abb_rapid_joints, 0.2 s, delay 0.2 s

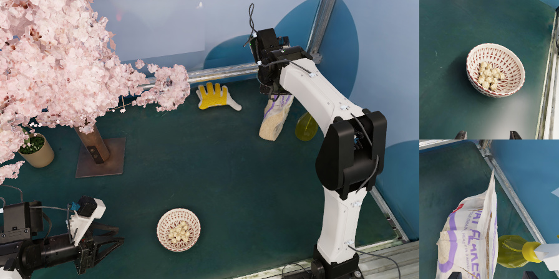R joints 7 112 107 -56 37 22, 479 -348 217, 45 -55 -70, -50 -81 31, 48. L joints 0 53 29 -43 58 42, 173 164 138, 21 -85 -49, -86 -40 32, 34. Camera -98 11 807, 59 -14 -80, -22 -98 1
T_ROB_R: MoveAbsJ [7.2,111.8,107.2,-56.2,36.9,21.6], vmax, fine, tool0;
T_ROB_R: g_MoveTo 48.1;
T_ROB_L: MoveAbsJ [-0.1,52.7,29.4,-43.2,57.7,41.8], vmax, fine, tool0;
T_ROB_L: g_MoveTo 33.8;

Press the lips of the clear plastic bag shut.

T_ROB_R: MoveAbsJ [5.9,112.5,104.8,-51.5,36.4,20.2], vmax, fine, tool0;
T_ROB_R: g_MoveTo 48.2;
T_ROB_L: g_MoveTo 33.9;
